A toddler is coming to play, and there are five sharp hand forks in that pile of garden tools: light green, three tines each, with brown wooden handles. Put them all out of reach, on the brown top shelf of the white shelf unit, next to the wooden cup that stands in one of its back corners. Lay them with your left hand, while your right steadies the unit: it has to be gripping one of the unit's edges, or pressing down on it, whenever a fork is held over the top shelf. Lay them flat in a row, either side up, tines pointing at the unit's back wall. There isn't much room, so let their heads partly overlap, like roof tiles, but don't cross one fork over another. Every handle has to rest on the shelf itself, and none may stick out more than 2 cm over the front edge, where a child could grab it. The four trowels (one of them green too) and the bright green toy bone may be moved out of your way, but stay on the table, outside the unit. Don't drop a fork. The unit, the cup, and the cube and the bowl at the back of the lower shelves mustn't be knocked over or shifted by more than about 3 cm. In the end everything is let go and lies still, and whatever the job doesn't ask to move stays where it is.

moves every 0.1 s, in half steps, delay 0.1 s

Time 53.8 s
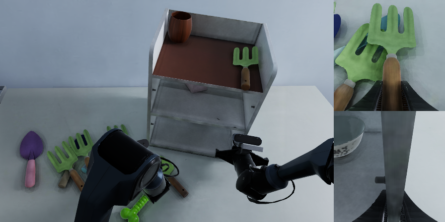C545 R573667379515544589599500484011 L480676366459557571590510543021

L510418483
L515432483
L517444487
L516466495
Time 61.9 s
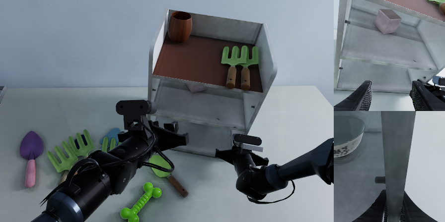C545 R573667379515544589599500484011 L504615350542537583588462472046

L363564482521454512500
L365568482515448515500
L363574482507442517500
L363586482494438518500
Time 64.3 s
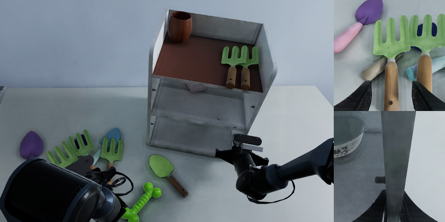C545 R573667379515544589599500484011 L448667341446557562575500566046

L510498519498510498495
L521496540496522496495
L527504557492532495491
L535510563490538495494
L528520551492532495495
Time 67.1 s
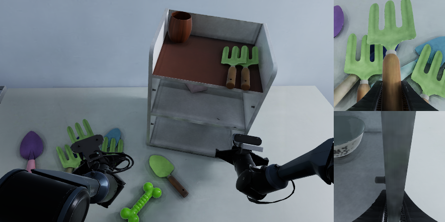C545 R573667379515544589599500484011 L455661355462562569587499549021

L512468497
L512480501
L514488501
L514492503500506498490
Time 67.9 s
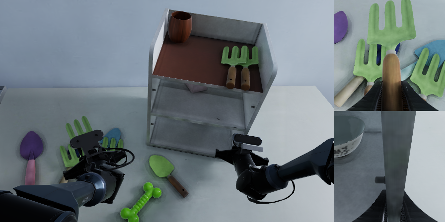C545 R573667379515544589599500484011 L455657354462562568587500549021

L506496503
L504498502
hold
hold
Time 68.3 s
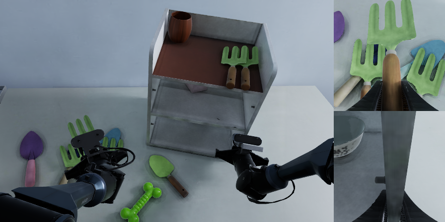C545 R573667379515544589599500484011 L456657354463562569588499548021

hold
L502482496506508499490
L507466491510516499490
L520446482520528498490
L530434474524536498490
L549418472530542497490
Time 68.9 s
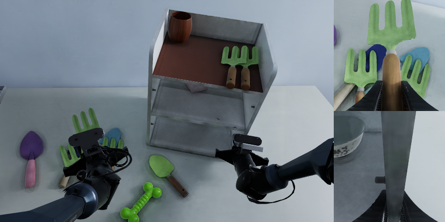C545 R573667379515544589599500484011 L459649353473556578592493537021

L563408473535546495490
L575400472535550495490
L583394471533552493490
L591390470527550492490
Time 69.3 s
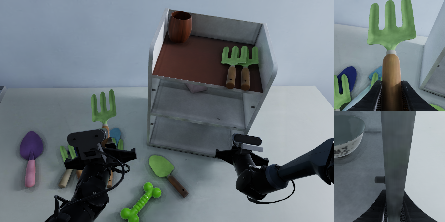C545 R573667379515544589599500484011 L470631349499537593598484508021

L593382472523548492490
L597378474515546491490
L600378476507546491490
L608386485493544493490
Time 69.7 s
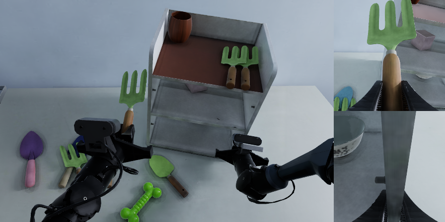C545 R573667379515544589599500484011 L486611345527524593595479478021

L611392493484540497490
L615410518476530502490
L619432540467524509490
L617462568465512515490
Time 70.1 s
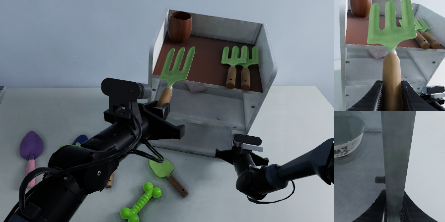C545 R573667379515544589599500484011 L505590345549528582587476456021

L613484586466504521490
L602506595474494526490
L592520600479486530490
L576518595487482529490
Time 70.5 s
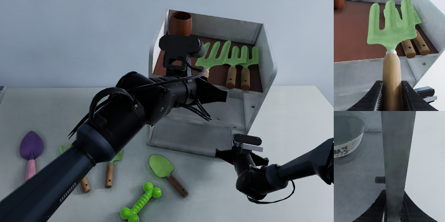C545 R573667379515544589599500484011 L525586359547549574588479458021

L568516592494480528490
L555516587500478524490
L543516584504476524490
L527520579505482516490
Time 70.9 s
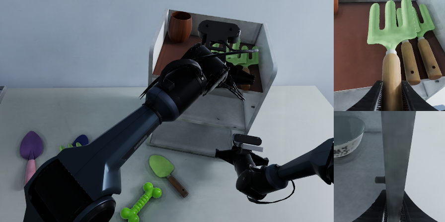C545 R573667379515544589599500484011 L537588374531557576594492467021

L516524574503488510490
L509532561502494504490
L504538552
L501540540
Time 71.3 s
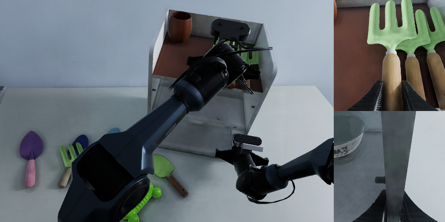C545 R573667379515544589599500484011 L541593383523558578596498473021

L501536530
L502532522
L500528518
L499518516
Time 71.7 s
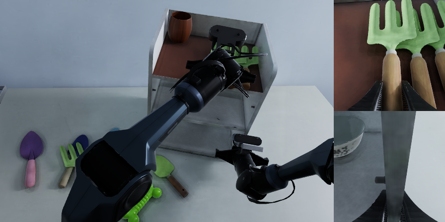C545 R573667379515544589599500484011 L542598386523558578596499473021

L497512514
L497508512502498500514
L497508512502498500508
L497508512502498500505
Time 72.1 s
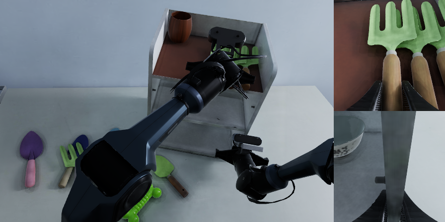C545 R573667379515544589599500484011 L542598387523558578596499473026

L497510510
L497512508
L497512506
L500508504
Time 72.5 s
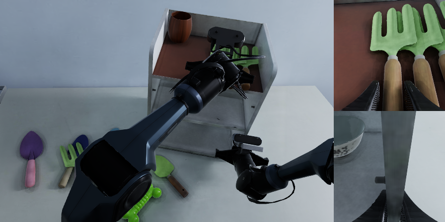C545 R573667379515544589599500484011 L541599388523557579596499473028

L500504502
hold
hold
hold
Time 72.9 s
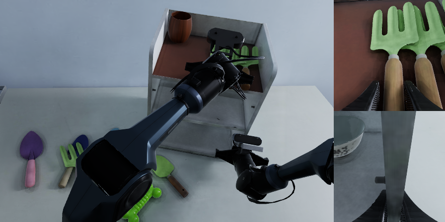C545 R573667379515544589599500484011 L541599388522557579596499474028

L499490490
L498480482
L493466461500502498500
L489454441498504496500
L488452409499516486506
L488462387496526476506
L475484371497532470513
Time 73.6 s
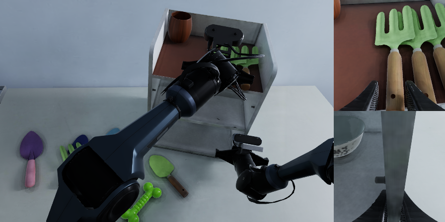C545 R573667379515544589599500484011 L538594379526557578596496471032

L461496366499534464510
L429524388505522468507
L403546413510512473500
L387564440516498481500
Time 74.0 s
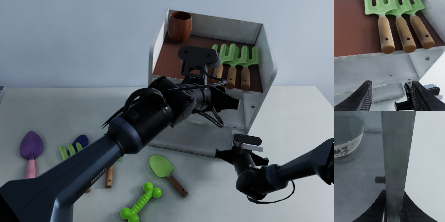C545 R573667379515544589599500484011 L529597359547552572588480457045

L379572458521490488500
L376574469525478492500
L374574475528472498500
L371574479528464502500
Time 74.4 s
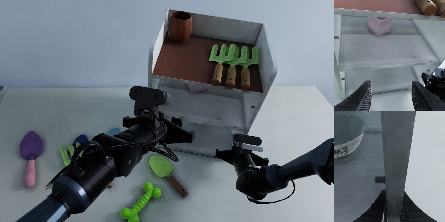C545 R573667379515544589599500484011 L507612351544542579590479462045

L369574479527460508500
L369578479521456514500
L371582479513450517500
L375590479500446518500
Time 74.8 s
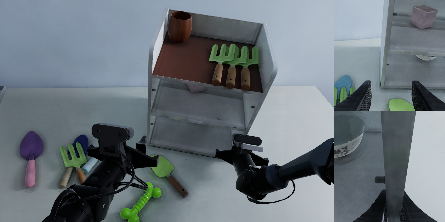C545 R573667379515544589599500484011 L486627347523534591597488480045

L371602479488440519500
L381610478476438518500
L399614479467442515500
L417610483463446513500
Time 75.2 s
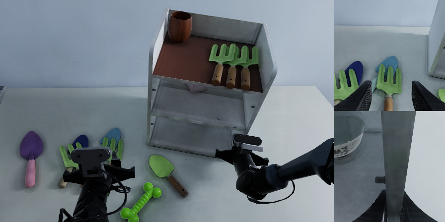C545 R573667379515544589599500484011 L466643344489540591599498513045

L429606484463446511500
L449588486471454510500
L461572491477458508500
L476548496488468505500
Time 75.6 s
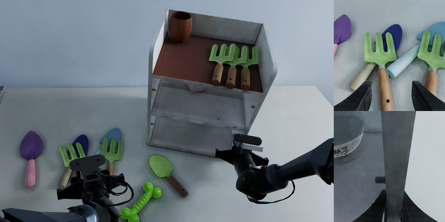C545 R573667379515544589599500484011 L455661341461556573591512539045

L484534499492474505500
L492518499496484502500
L498506502500492500500
hold
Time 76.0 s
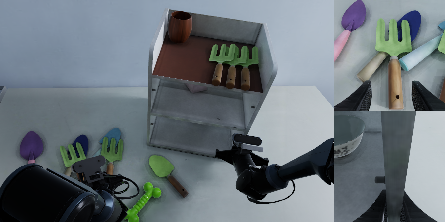C545 R573667379515544589599500484011 L452667341451559564585517549045

hold
hold
L504500500
hold
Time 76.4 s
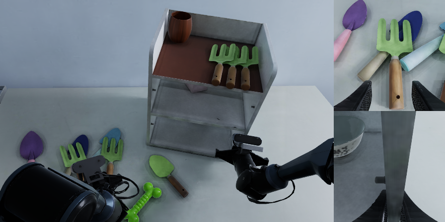C545 R573667379515544589599500484011 L452667341451558564585517550045

hold
hold
hold
hold
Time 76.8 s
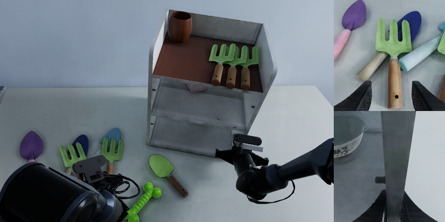C545 R573667379515544589599500484011 L452667341451558564585517550045

L493512509500500498491
L487524517500498498491
L482536525502500496491
L481540531504502496495
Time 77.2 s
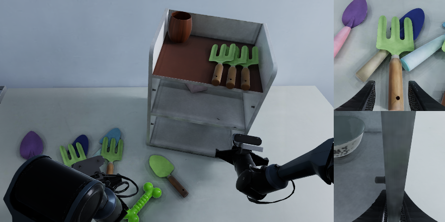C545 R573667379515544589599500484011 L451670342450559563584516552036

L486540527504502494500
L488538523504502496500
L492532517
L495528514
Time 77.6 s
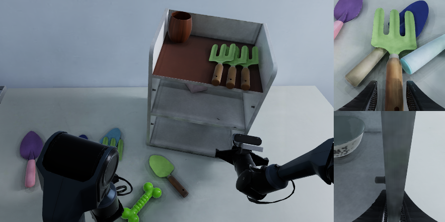C545 R573667379515544589599500484011 L448677345451560563584514552033

L497518510
L497514506
L498508504
L498502502
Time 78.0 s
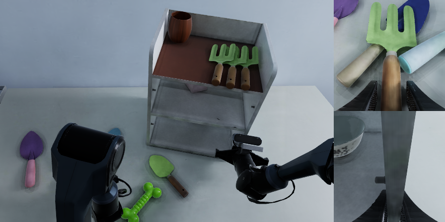C545 R573667379515544589599500484011 L448680347451559564584514552033

L498500502500502498468
L498500502500502500468
L498500502500502500480
L498500500500500500480
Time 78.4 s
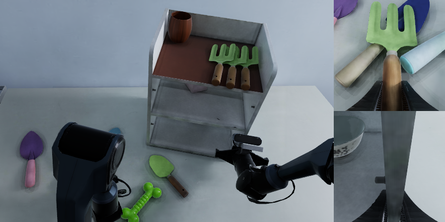C545 R573667379515544589599500484011 L447681347451559564585513552021

L498500500500500500480
L500490500
L500480500
L500464498
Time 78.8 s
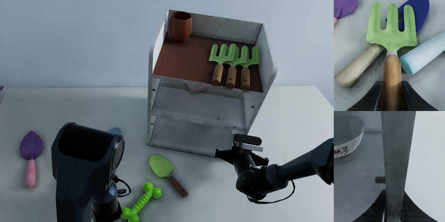C545 R573667379515544589599500484011 L447680347452559565585513551021

L498452498
L496444496
L499438494
L498442496
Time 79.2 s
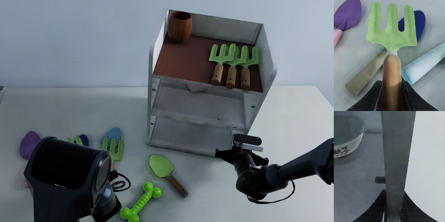C545 R573667379515544589599500484011 L447672347452558566585513551021

L500448496
L502462496
L504472498
L504484498
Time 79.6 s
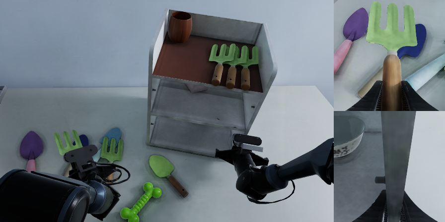C545 R573667379515544589599500484011 L447664347451558565584514552021

L506490503
L506494503
L506496503
L506496503
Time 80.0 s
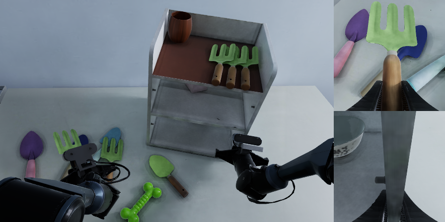C545 R573667379515544589599500484011 L446662346450559564584515552021

L506496503
L506498503
L504500502
hold
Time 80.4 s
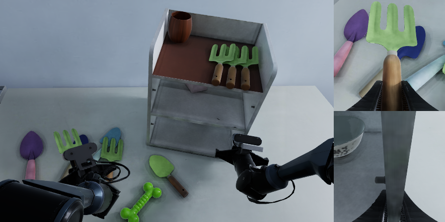C545 R573667379515544589599500484011 L447662347451559564585513552021

hold
L506482495504508498490
L511466491508516497490
L529446484516530495490
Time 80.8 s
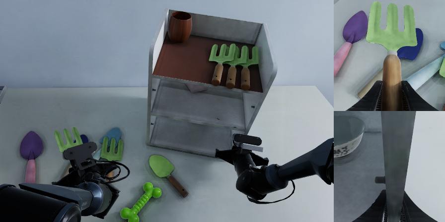C545 R573667379515544589599500484011 L448660347453558567586510551021

L544436480523540494490
L566426480531548495490
L580420483535552493490
L594414484533554491490
